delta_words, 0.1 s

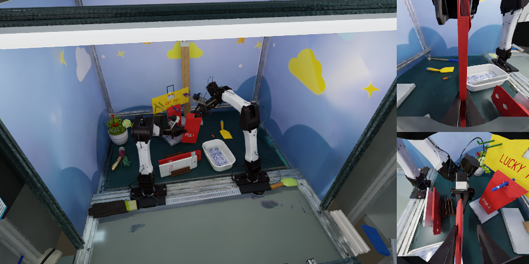R -19 768 1143, -80 58 -12, -15 -1 99, 38. L -86 880 1121, 99 9 12, 12 2 -99, 9. Camera 1051, 0 62 78, 100 0 0

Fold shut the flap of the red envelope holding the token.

R right 39 up 36 near 29 tipaway 11 cw 1 tipright 4 close 1 L left 19 down 10 away 3 tipnear 3 ccw 6 tipleft 2 close 9
